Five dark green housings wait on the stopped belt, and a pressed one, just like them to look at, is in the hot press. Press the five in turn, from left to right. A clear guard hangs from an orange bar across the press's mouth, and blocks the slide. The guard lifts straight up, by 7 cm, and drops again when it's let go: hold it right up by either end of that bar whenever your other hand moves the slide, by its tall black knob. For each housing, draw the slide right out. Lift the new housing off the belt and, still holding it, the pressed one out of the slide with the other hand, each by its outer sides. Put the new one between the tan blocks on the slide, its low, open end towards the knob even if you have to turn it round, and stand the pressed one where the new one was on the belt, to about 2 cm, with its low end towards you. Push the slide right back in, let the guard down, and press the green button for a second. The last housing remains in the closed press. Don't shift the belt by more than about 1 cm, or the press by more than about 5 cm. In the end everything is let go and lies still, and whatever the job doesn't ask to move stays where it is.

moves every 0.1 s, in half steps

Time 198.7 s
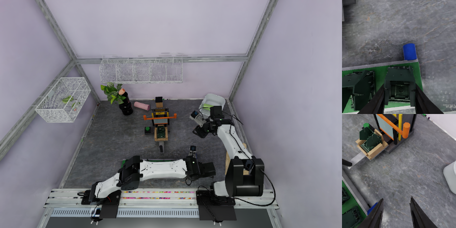C551 R534683370451576543565499576041 L526709324505585553599502488046

L500504500499500501460
L500502500500500500460
L500502500500500500460
hold
L499502499
L496488499499500501490
L493474499
L490444499
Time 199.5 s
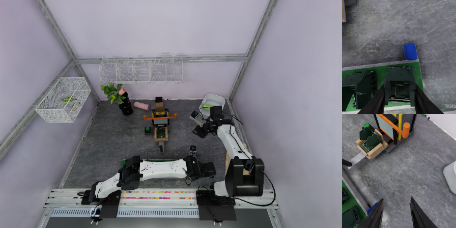C551 R534683370451576543565499576041 L525707324504585553599503488046

L489416497499500501490
L479396493
L463394489499500507490
R503500503500504500500 L462414490499500501490
R506500506499506499500 L473422493500500492490
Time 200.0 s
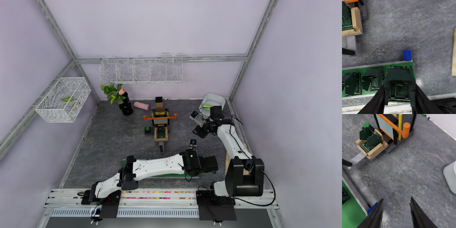C551 R534683370451576543565499576041 L525691324506584553599501488046

R502498518500522494500 L448450502500498492490
R499494533500538489500 L422450511501496490490
R465496541500556486530 L386446525501492487490
R438494549500570486530 L372442539501490482490
R403504548496578487516 L351450550501488484490
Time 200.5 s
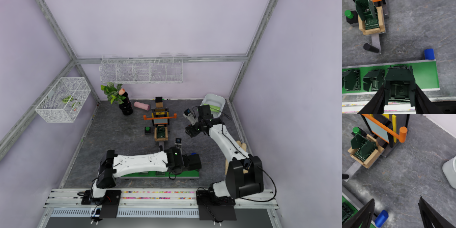C551 R524683373465580548578497563071 L501689327498585553600506493046

R387514549491586489500 L341460551500490486490
R376522546490588490500 L339470547501492487490
R375526539489588492500 L339476544500494489490
R389528534490582493500 L352478542500496489490
R398528529491574494500 L363480540500498489490
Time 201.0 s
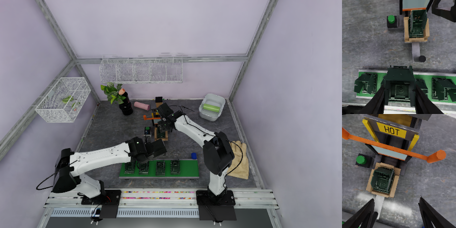C551 R489687380486586549595498531072 L465686337493585552600505505046

R427526526497558497500 L389484534500498492490
R445520522500544500500 L407486526501498493490
R485516513503532497500 L445490516501502493490
R506508508503522494500 L470492507501504493490
R520506505504516493500 L496492501501506493490
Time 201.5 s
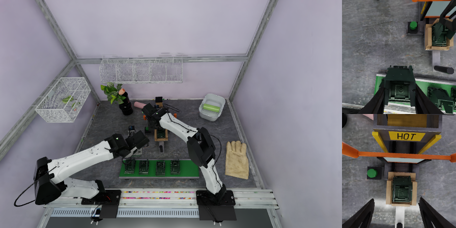C551 R478690383493587549599501512072 L448686342491585551599505510046

R518506507504510493500 L503492500501506493490
R516506507504508493500 L504492499501506493490
R514506508504508493500 L503492500501504493490
R513506507504506493500 L503492500503504491490
R510506504503504494500 L503492500503504491490
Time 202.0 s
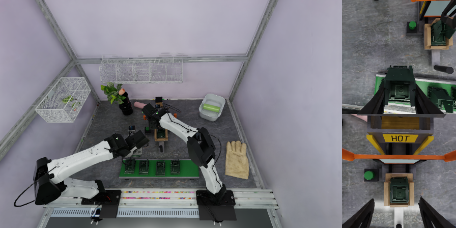C551 R479690384496586551600499508072 L449686342492585552600505508046

R506508503 L501492499501504493490
R503508500 L501492499
R501508499 L503496500
R500506497
R500504497
